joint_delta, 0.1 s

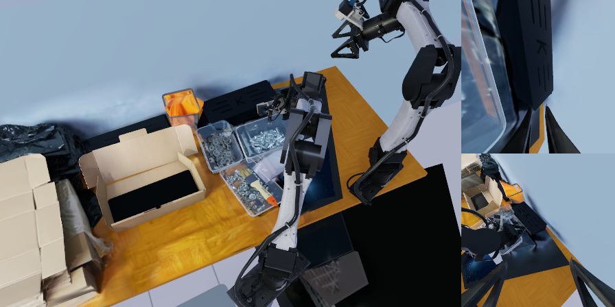R joints -40 90 91 -74 -49 -66, 326 -338 281, 63 46 -62, 57 -82 -3, 91. L joints -56 129 93 -10 -37 -113, 401 -180 87, 81 -11 -57, 54 -25 81, 18. Camera -134 499 999, 43 -38 -82, -67 -75 0

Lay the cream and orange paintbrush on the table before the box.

R500500500500500500501 L500503513500491498501
